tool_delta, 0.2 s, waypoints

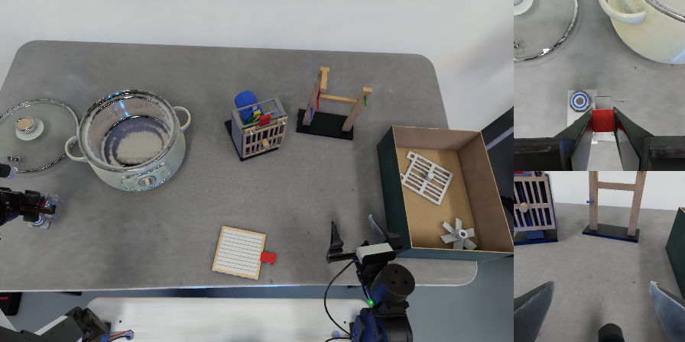R 268 750 223, -15 28 95, 99 2 15, 87. L -433 704 251, 5 86 50, 99 1 -11, 18. Camera 852, 5 90 43, 100 -6 0

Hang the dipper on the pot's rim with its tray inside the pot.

R500500500 L538513451500500501482
